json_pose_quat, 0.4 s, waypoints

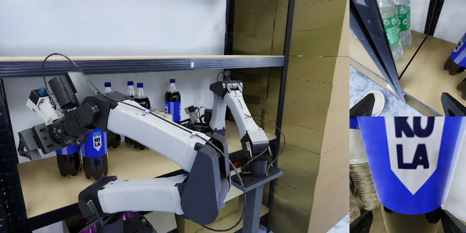R 512 -287 62, 80 60 0, 60 -80 -1, 91. L 171 370 217, 76 44 -47, 50 -87 -1, 92. Camera -472 413 437, 79 -55 -26, -57 -82 0
{"right": {"position": [0.512, -0.287, 0.062], "rotation": [0.230, -0.670, -0.221, -0.671], "gripper": 0.091}, "left": {"position": [0.171, 0.370, 0.217], "rotation": [0.134, -0.830, -0.220, -0.495], "gripper": 0.092}}

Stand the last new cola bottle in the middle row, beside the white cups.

{"right": {"position": [0.533, -0.279, 0.063], "rotation": [0.221, -0.673, -0.211, -0.673], "gripper": 0.092}, "left": {"position": [0.171, 0.369, 0.217]}}
